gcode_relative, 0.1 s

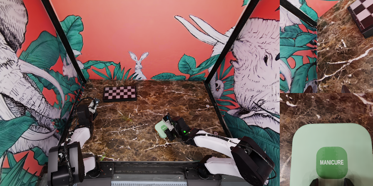R 237 -130 43, 47 33 -82, 58 -82 0, 29. L 352 397 139, 85 28 -44, -7 -77 -64, 34. Camera -121 55 880, 63 0 -78, 1 -100 1

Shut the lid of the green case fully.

T1 G91 G1 X-0.9 Y-0.5 Z13.9 A0.3 B-0.4 C0.0 S30.4
T2 G91 G1 X0.0 Y0.0 Z0.0 A0.0 B0.0 C0.0 S34.1
